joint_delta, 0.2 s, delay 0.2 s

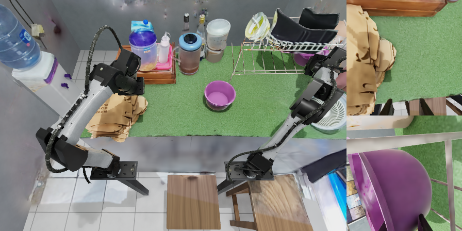R joints -40 127 103 -11 -21 78, 515 -659 153, 82 -21 -53, -51 17 -85, 28. L joints -28 78 83 -69 -5 -27, 281 179 245, 44 -13 -89, -2 -99 13, 30. Camera -187 14 901, 47 2 -88, 1 -100 -2

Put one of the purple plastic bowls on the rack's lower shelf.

R500497506520492498499 L500500500500500500499
